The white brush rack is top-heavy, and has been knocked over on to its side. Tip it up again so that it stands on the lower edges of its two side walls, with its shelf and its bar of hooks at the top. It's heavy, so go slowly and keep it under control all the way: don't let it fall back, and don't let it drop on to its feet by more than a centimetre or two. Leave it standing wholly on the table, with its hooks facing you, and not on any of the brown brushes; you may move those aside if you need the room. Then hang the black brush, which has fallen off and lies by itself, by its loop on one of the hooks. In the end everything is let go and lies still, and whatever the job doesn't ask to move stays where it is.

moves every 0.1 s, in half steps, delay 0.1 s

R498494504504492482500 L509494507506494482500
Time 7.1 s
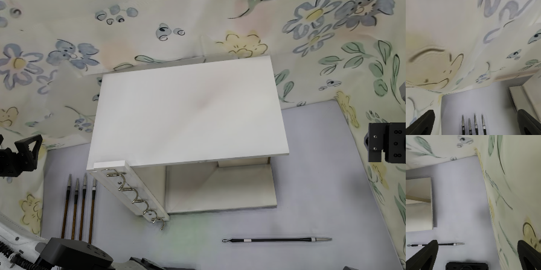C565 R569645310496590543600506497094 L377646325506555583600500493094

R497488506508486463500 L519488512509488467500
R474482503515472449494 L534484517513486451493
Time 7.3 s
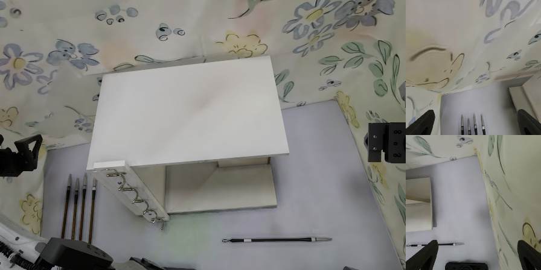C565 R568646311497590543600504498094 L377647325506555583600497495094

R456472498522462440493 L550476519518486443493
R446460495528458436493 L564466522520490440493
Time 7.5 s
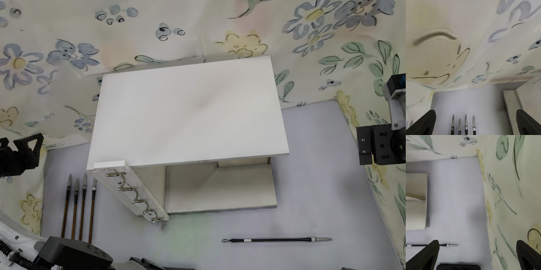C565 R562646310504589546599490512088 L378650326509553584598480501088

R446454497532458437500 L572456521522492438500
R448458501536460437495 L570450521522494438495
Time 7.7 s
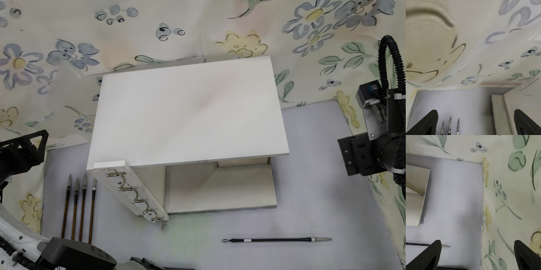C565 R554644308509584553593475525085 L383649327514549586594465504085

R449460503536462439500 L570452519520496438500
R447458503540462440495 L570454519518498437494
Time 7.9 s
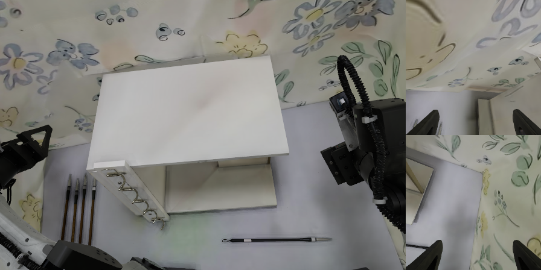C565 R549644307511581558587464534083 L386648328517545588589454506083

R447452503542464440500 L571456517516500437500
R446450501546466440495 L569456515514502437494
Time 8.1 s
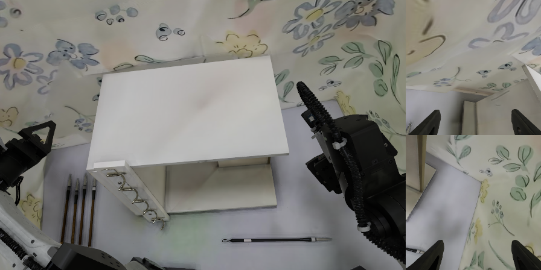C565 R542643306513574566575450542080 L391648330522540589580440507080

R445446503548470440500 L567454515512504439500
R441442502552474443495 L567454513510508439495
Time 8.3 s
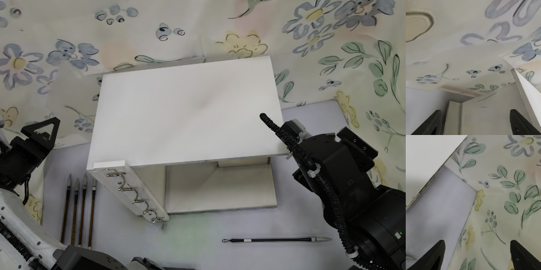C565 R535642305513566574561436547077 L396647331527535590569428507076

R436438502556478445500 L567454511508510438500
R416440498557482447495 L569454509506514438495
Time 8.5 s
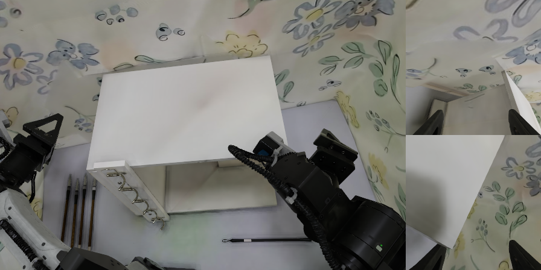C565 R529641304512557581545424547074 L400646333532530590557418507073

R400442494557484451500 L572456507504516438500
R376454494553488457500 L572456505500518440500
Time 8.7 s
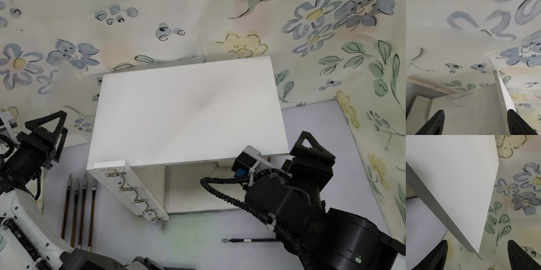C565 R520639303510545589530414541071 L405645334538525589543410507071

R360468494548492461500 L572458503498520441500
R354478492541496470500 L568460501497522447500
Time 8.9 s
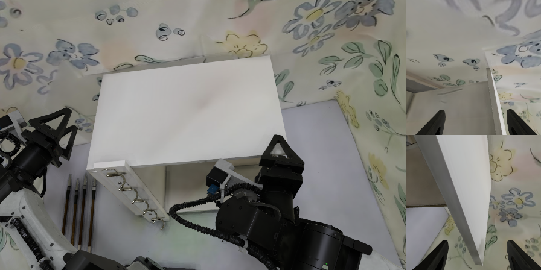C565 R508638302507534594516407533070 L410644335544520588528404508070

R354482490536500477500 L568464499495524451500
R377484488527502487500 L559468496496522463500
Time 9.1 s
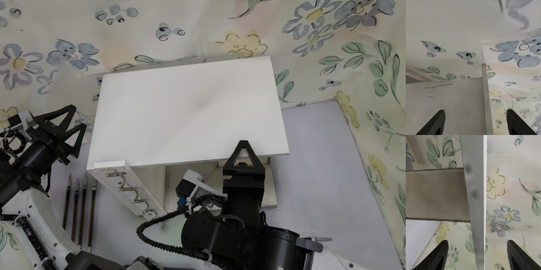C565 R492641301505524597501403524070 L415643336551514585511401510070

R397478488523502494500 L553472495497520472500
R444462492518504504500 L539474492502514484500
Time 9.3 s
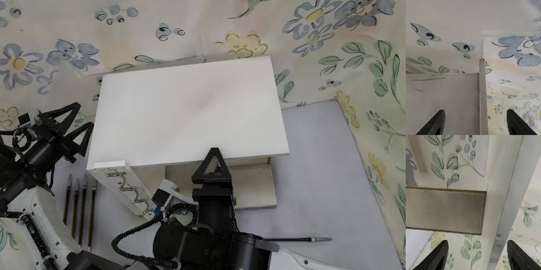C565 R484643300504521598496402521070 L418643336555512583504401512070

R480458496513508507500 L527476491505510492500
R500460498511508507500 L519472490508508499500
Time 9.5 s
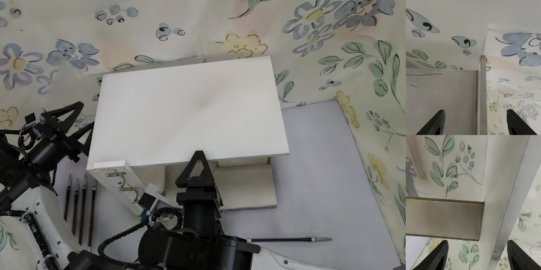C565 R479643300503519598495402519070 L420643336557511582499401514070

R502468498509508507500 L517472490508508501500
R504478498508506503500 L519476490508508503500
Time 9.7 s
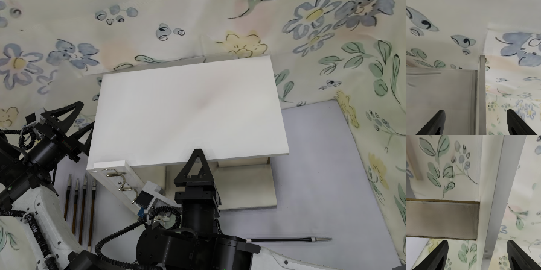C565 R479641300503517598497402518070 L420643336557510581498401514070

R504480496506506503500 L517476490508506503500
R502484496506504503500 L515478491508506503500
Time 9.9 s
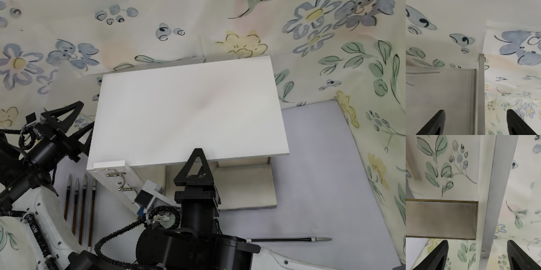C565 R479640300504516599498401516070 L421642336558510581498401514070

R502488498 L511484495506504503500
R500494500 L506494499
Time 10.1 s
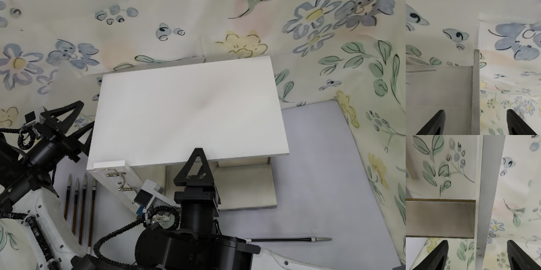C565 R479639300506515599499401515070 L422639335559508580499401511070

hold
hold
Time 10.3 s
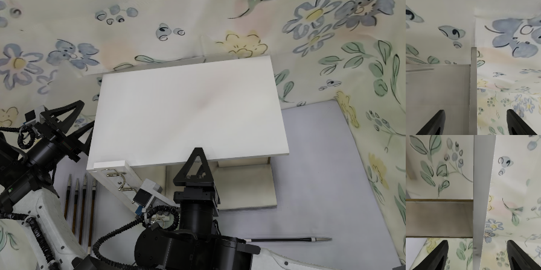C565 R479638300506514599499401514070 L423639335560508580499401511070

hold
hold
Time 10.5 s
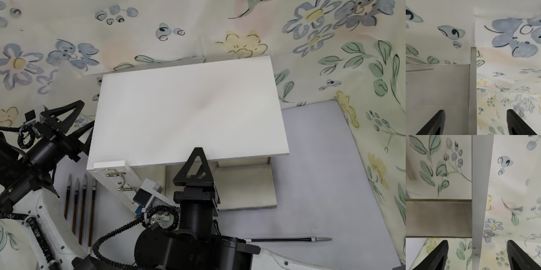C565 R479638300506514599499401514070 L423639335560508580499401510070

hold
hold
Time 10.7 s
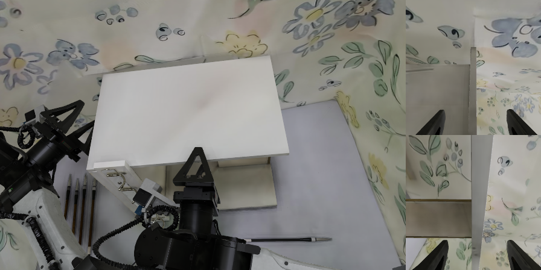C565 R479638300506514599499401514070 L423639335560508580499401510070

hold
hold
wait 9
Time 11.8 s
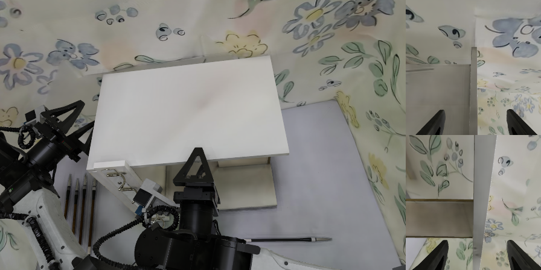C565 R479638300506514599499401514070 L423639335560508580499401510070

hold
R495500510498500500488 L512500503500502500488
R492502521498498500488 L523500508500504500488
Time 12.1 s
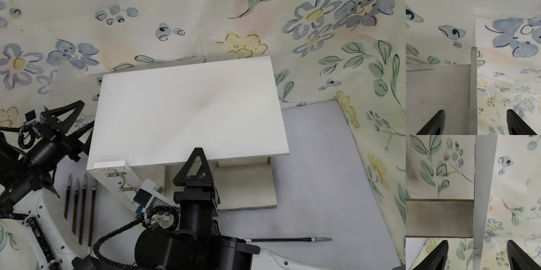C565 R479638300506514599499401514064 L423639335560508580499401511064

R487502531498498500485 L533500511500506500484
R480502538500496500490 L535496514500506500490
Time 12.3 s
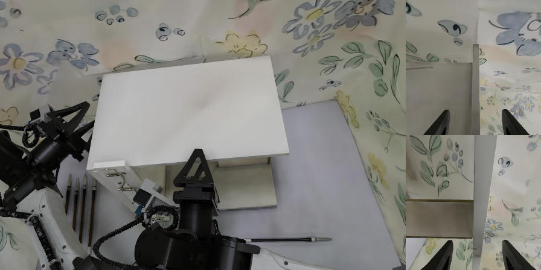C565 R479638301505514599499401514054 L427640335563508578498401511054

R480506536500496500486 L529492513502504502485
R477510534498496498490 L523494512502502502490
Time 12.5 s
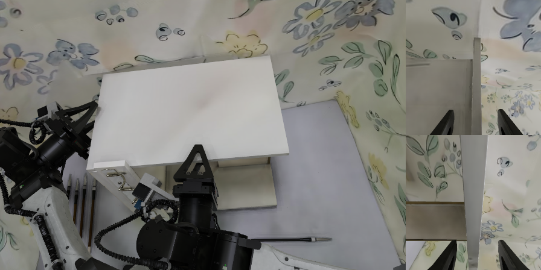C565 R478637303506514599500401514047 L429640336564508576498401511047

R478510524498496498484 L511494509502500502483
R480508520498496500488 L503496506502498502488
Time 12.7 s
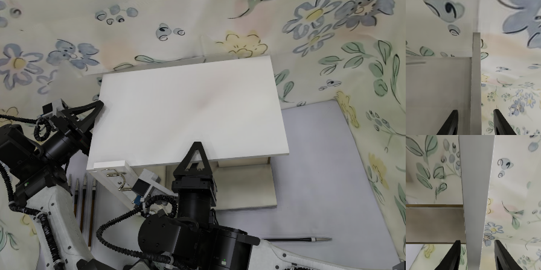C565 R477638305506514599498401514034 L432640337566507575498401511035

R484504515498496502477 L498496504502496502476
R489502511498496502482 L496498504500496502482
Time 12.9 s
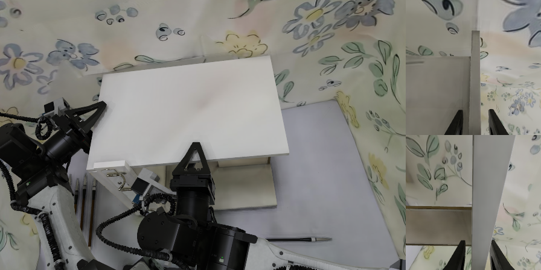C565 R477638306505514599498401514024 L432639337566507575498401511025

R489502511498498500491 L496496504500496502491
R491500509 L498494502
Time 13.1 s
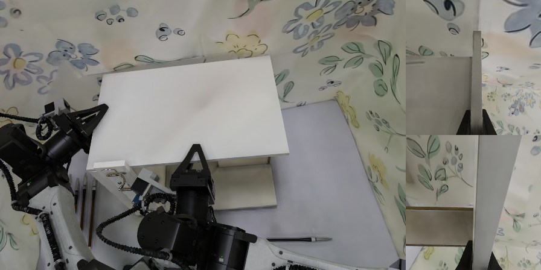C565 R477639306505514599498401514012 L432640337566507575498401511012

R491498509 L498494502
R491498509 L498494502
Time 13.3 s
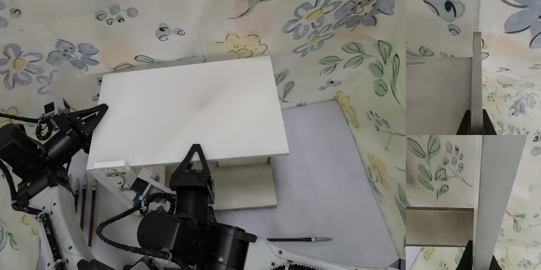C565 R477639306505514599498401514011 L432640337565508575498401511012

R491498507500498502489 L498494502502500502488
R494498503500498502489 L500494500502500502488
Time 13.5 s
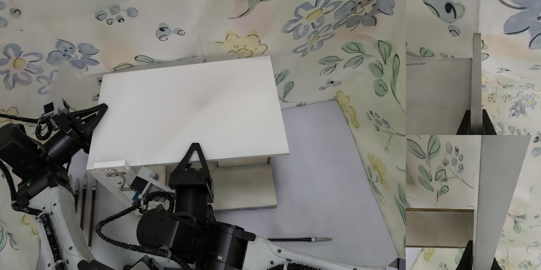C565 R476639307504515599499401515010 L432640337565508576499401511010

R496498502500498500490 L500494500500500500490
R496498500500498498490 L502492498500502498490
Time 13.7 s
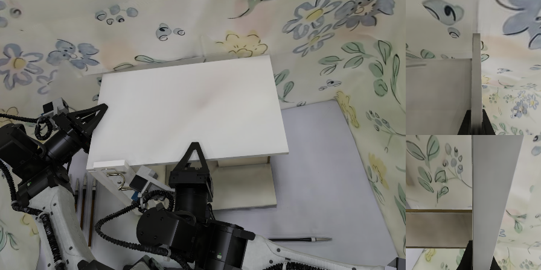C565 R476639307504515599500401515010 L432640338564508576500401510010

R498498500500498498490 L502494498498502498490
R519462496506506501490 L518458486504508498490
R541426492512514503490 L535424473508514499490
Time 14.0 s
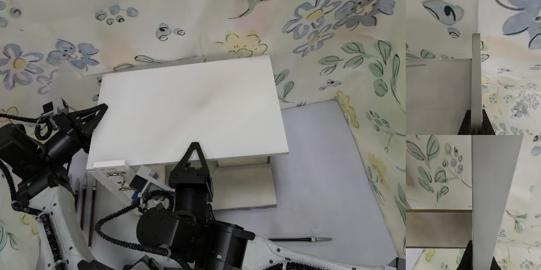C565 R476639307504515599500401515010 L432640338564508576501401510010

R544416482513510507490 L539406468510512503490
R547404474515506514490 L546388464514510505490
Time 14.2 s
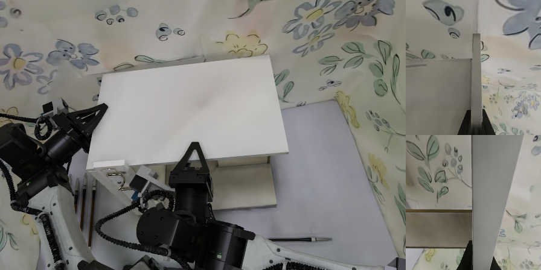C565 R476639307504514599500401514010 L431640338564509576501401511010

R557398470516508520490 L556372457517512510490
R570396465516510524490 L567364450521512514490
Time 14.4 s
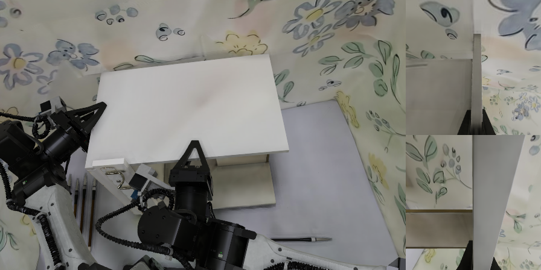C565 R476637307504514599501401514010 L432638338563511577503401512010

R570402461517510530490 L570364445522514518490
R568412459517510532490 L568372442524514520490
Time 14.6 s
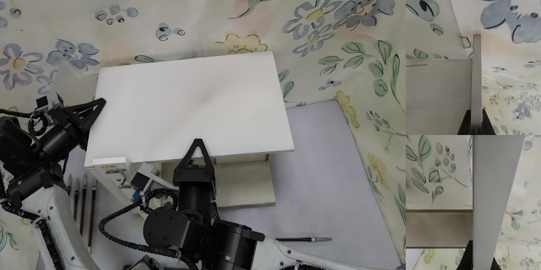C565 R478634307503512599505401512010 L434632337562512577506401510010

R560428460517510532490 L564382440524514522490
R554442459515510530490 L560390440522512520490
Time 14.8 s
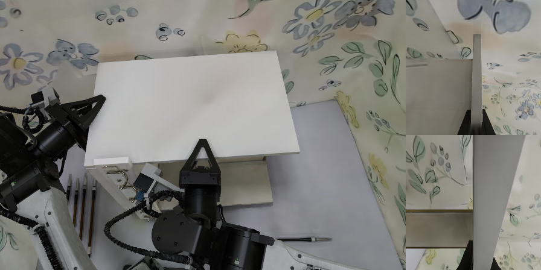C565 R480632305502511599510401510010 L436627335561514578512401509010

R550442467511510529490 L556390445520512522490
R547438472509510529490 L555386449520512522490
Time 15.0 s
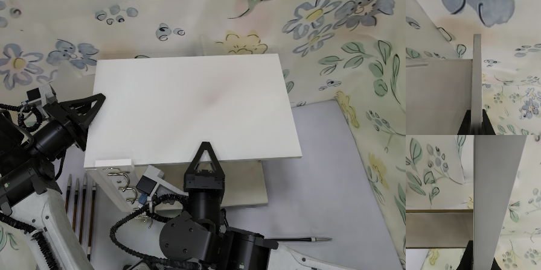C565 R481632304502509600516402508010 L437625334560517578517402508010

R544434478509510531490 L554378457522514522490
R540438486507510533490 L554378467524518522490
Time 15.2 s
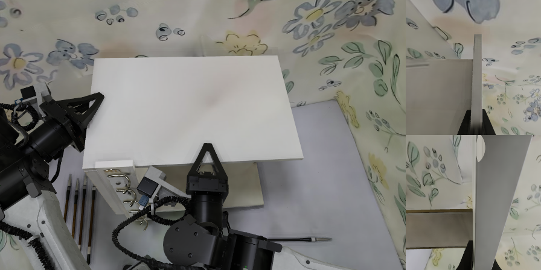C565 R482630303502508600521403507011 L438621332557522579523403510011

R535442489505510533490 L551384473524518520490
R535442491505510531490 L549388475524518520490
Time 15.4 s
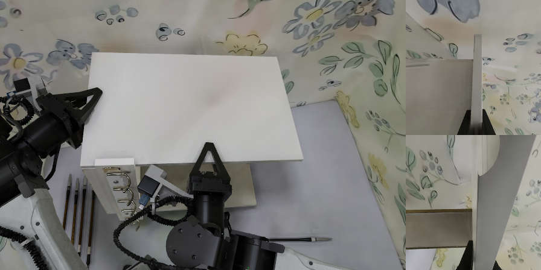C565 R482628303502507600529405506011 L439615332555527579532406510011

R535442495505510529490 L549392477524516518490
R536446498505510529490 L550392479524514518490
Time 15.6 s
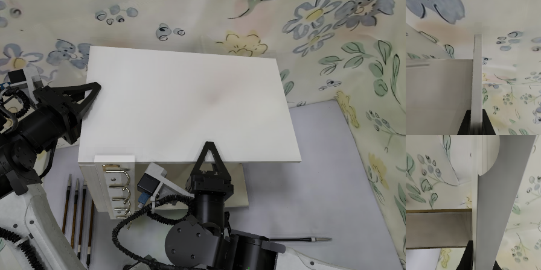C565 R482627303502507600534406506011 L440612332554529579536407510011

R540448498503508528490 L554396481524514518490
R542450498503506528490 L556396481524512518490
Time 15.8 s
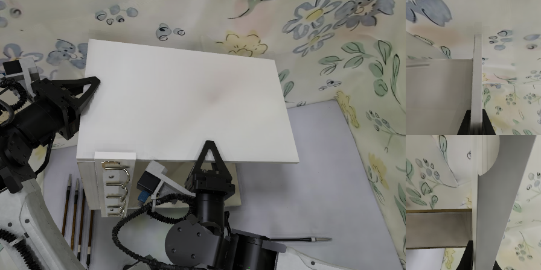C565 R483626303502507600539408506011 L441609333552532579542410509011

R549452497503504528490 L560400480526510517490
R553454497505504529490 L565400476528508517490
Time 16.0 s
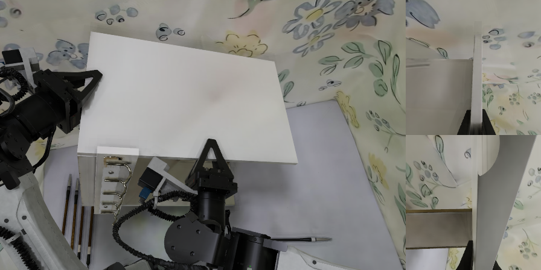C565 R483626304502508600544410506011 L443606334551536578547412509011

R559460496505502527490 L569406475529506515490
R563466496505502529490 L573408475530506517490
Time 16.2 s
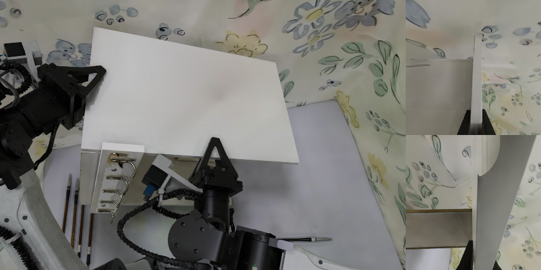C565 R486625304502508600548413506011 L447604334549539578551415510011

R563480496503502526490 L575422475528508517490
R560492500504502522490 L576432479527510515490
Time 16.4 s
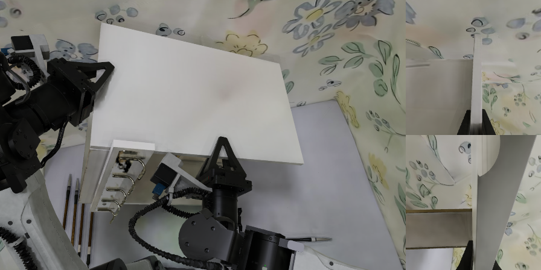C565 R488626304501509600551414507011 L450603334548540578554416510011

R558512502502502516490 L576448485521512514490
R554526505499504510490 L575460493517514512490
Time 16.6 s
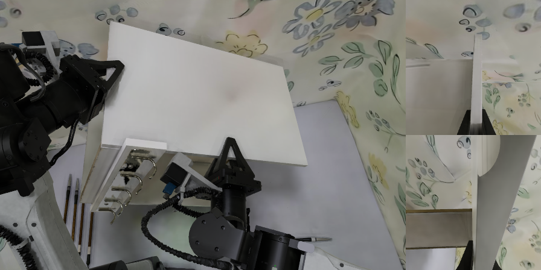C565 R492628304501510600555417508011 L454604335546544578558419511011

R548540505498506500490 L567466497513516507490
R544554504495506489490 L560476500510516503490
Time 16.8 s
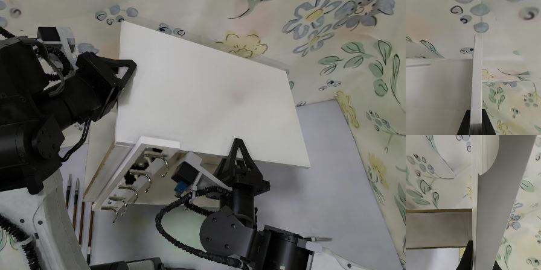C565 R495630305501510599559419508011 L459605336544547577562423511011

R536564506494506483490 L550482503508514501490
R529572507490506477490 L542490506506514501490
